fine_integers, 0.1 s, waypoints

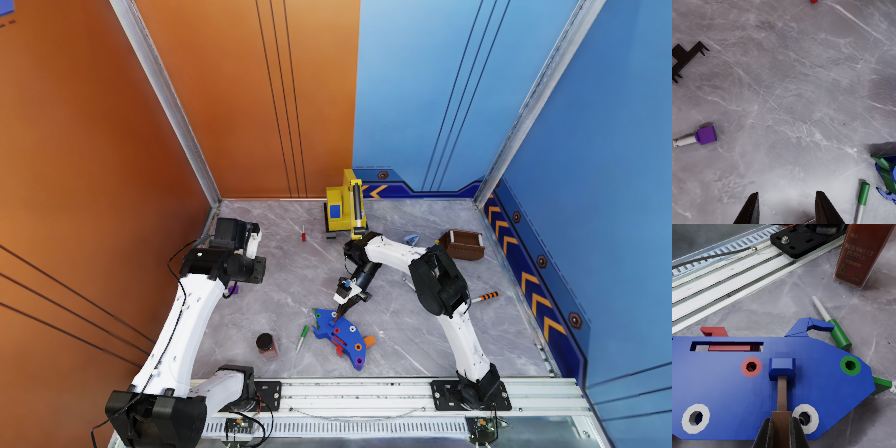R 212 39 66, -65 53 -55, 63 78 0, 10. L 267 275 218, 47 -7 -88, -14 -99 0, 34. Camera -128 55 874, 65 0 -76, 0 -100 0
21231,3891,6645,-7290,-20560,-3979,1035,26681,27539,21842,30022,-2150,7610,3432

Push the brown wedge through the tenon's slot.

21666,3901,5684,-7592,-20897,-3752,0,26668,27579,21848,30104,-2122,7555,3388
